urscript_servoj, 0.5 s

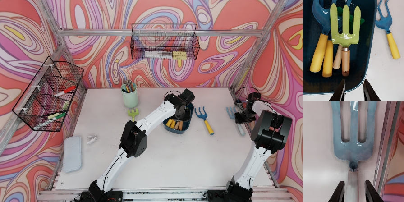R joints -24 123 91 -45 1 -31, 418 -497 37, 20 -11 -97, 9 -99 14, 32. L joints -47 141 140 -65 2 -35, 383 -116 122, 24 -32 -92, -25 -93 26, 30. Camera -123 67 899, 64 -1 -77, -1 -100 0
servoj([-0.4187, 2.1437, 1.5948, -0.7849, 0.0194, -0.5400]) # right
rq_move(170) # right
servoj([-0.8210, 2.4649, 2.4504, -1.1395, 0.0365, -0.6160]) # left
rq_move(177) # left

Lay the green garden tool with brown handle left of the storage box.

servoj([-0.4173, 2.0069, 1.6890, -0.9729, 0.0243, -0.5380]) # right
rq_move(168) # right
servoj([-0.7701, 2.5700, 2.3844, -0.9844, 0.1193, -0.6071]) # left
rq_move(178) # left
